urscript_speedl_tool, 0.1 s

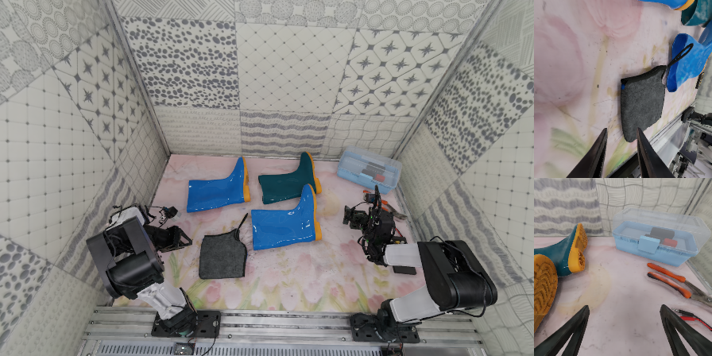R 396 779 496, 6 40 91, 100 -1 -6, 92. L -258 800 350, 58 80 16, 81 -59 0, 38. Camera 874, 3 77 64, 100 -4 0

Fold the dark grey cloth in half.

speedl(in_tool([0.000, 0.000, 0.000, 0.00, 0.00, 0.00]), a=5) # right
rq_move(0) # right
speedl(in_tool([-0.031, -0.008, -0.005, -0.12, -0.16, -0.11]), a=5) # left
rq_move(161) # left
